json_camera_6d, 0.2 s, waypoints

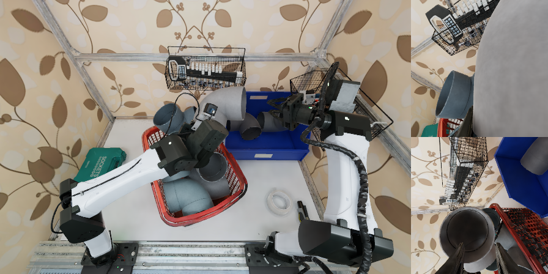R 227 -102 571, -59 -33 74, 33 73 60, 37. L -42 -47 585, -13 -56 82, 87 33 36, 10. Camera 799, -1 -63 -78
{"right": {"position": [0.227, -0.102, 0.571], "rotation": [0.732, -0.600, 0.323, 0.335, 0.730, 0.596], "gripper": 0.037}, "left": {"position": [-0.042, -0.047, 0.585], "rotation": [0.471, -0.763, -0.443, 0.873, 0.331, 0.358], "gripper": 0.010}}

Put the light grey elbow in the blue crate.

{"right": {"position": [0.211, -0.100, 0.555], "rotation": [0.721, -0.596, 0.354, 0.290, 0.723, 0.627], "gripper": 0.036}, "left": {"position": [-0.044, -0.063, 0.562], "rotation": [0.349, -0.770, -0.534, 0.924, 0.190, 0.330], "gripper": 0.000}}
